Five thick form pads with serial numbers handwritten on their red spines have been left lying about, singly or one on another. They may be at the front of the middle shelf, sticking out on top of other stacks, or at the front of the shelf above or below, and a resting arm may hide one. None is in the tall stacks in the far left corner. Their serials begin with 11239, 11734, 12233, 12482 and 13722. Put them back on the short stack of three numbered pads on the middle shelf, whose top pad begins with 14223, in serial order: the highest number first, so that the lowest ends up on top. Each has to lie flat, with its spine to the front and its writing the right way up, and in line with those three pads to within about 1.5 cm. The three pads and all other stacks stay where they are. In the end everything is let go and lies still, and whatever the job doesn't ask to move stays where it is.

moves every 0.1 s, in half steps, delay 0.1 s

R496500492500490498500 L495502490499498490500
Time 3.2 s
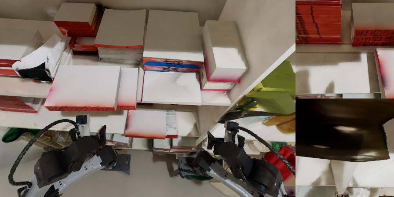C561 R583665302506556583600494497093 L446661309508552585600496493093

R493500484498482496500 L489506479497494480500
R487500475498470492494 L486498471496492466500
R484500469497462490494 L484490467498488458500
R478504465495454486490 L486472469499488452500
R474510465495450482493 L490464470499486450500
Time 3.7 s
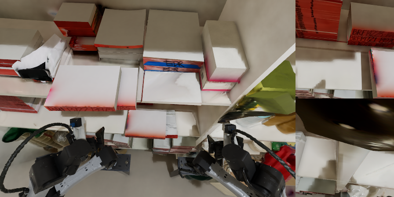C561 R581666298496558581599489512085 L445660305514551585598479497093

R466520472493446478491 L491454474501486450495
R461528478491446476494 L493450478501486448495
R452536493493446476491 L493446482503490450500
R446542505493448476493 L495442486503490450500
R441548521495456476490 L495442490503492452500
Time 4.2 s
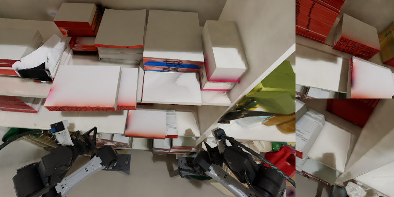C561 R574672296482566573587477543070 L442650301523542588586448502089

R440548535497466478494 L498442492504492454500
R450540537499478482500 L502450496502494462500
R444532539505484480494 L502448498504496462495
R442526543511494479494 L502446498504496462495
R446524541513496479500 L502448500504496464500
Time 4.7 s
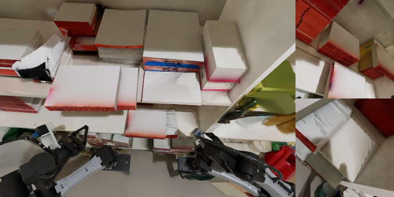C561 R564682301480572566573466559059 L440641298529533590570428504085

R430518534519488475500 L498442498504494460500
R430514532527496475500 L496436498506494456500
R437512529535506476500 L490428497505492450500
R439510525539508480500 L488424497507492448500
R437506515541502482500 L486424499505490448500
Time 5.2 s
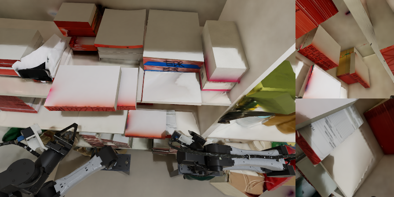C561 R550688305489571570552445565059 L438632297533522592551414503085

R436506507543500484500 L484424501505488448500
R436506501543498486500 L486430503505488452500
R436506495543494488500 L488434505506490456500
R438506493544492490500 L490442505504492462500
R435506489544490492500 L492446504504492466500
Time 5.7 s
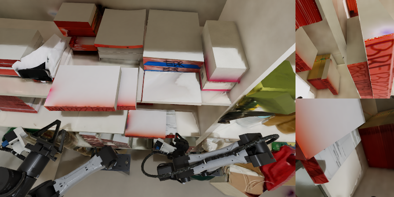C561 R536695303499553585531419551059 L433620295532508594521402501085

R433506486544488490500 L496452506502494470500
R435510483541486488500 L498458506503494474500
R443510487539484486500 L498462506501496478500
R451508489539484484500 L500466506501496480500
R458504492535484484500 L502470506501496484500
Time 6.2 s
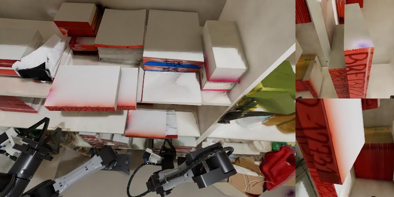C561 R525702300498533594515407533058 L431614294530502595505400500085

R464502492531484484500 L504476506501498488500
R478488497523488489500 L504480506502498492500
R482486497521488487500 L506484504500498494500
R484488497521488485500 L506486504
R486488497519488483500 L508486504
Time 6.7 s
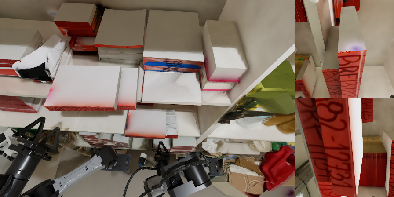C561 R519706298494522597511403523058 L430612294530500595501400500085

R488488497517490483500 L508488506
R488486499517490483500 L510490505
R490488499515490483500 L510490505
R492490498515490481500 L510490505
R494488498515492481500 L508492506
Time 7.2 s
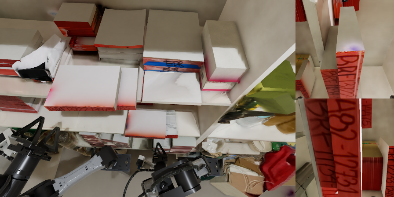C561 R517708298493518598507402519058 L431612294530500596500400500085

R494490498515492481500 L504492504
R496492500513494481500 L500496500
R500486502511494483500
R500482502511494485500
R500480502509494485500
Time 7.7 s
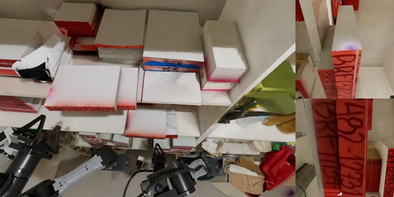C561 R517709298492516598504401516058 L432611295529500596500400500085

R500482502509494485500
R500482502509496485500
R502482502509496485500
R502484500509496485500
R502486500507496488500
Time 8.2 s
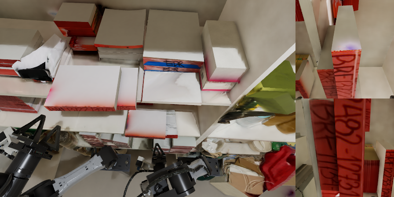C561 R516708298491514599501401514058 L432611295529500596500400500085

R502490500504498492500
R500494500
hold
hold
hold
